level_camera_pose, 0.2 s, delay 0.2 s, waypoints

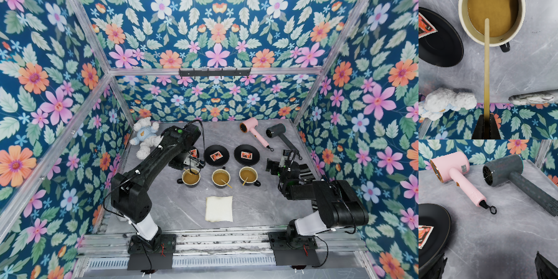R 379 796 503, 8 41 91, 99 3 -10, 96. L -149 682 419, -29 94 17, -21 12 -97, 5. Camera 876, 0 77 64, 100 0 0
R595699376508541591599503490096 L463670355471594517479512403005

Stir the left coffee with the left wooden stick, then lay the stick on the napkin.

L469670348498597523483522404000
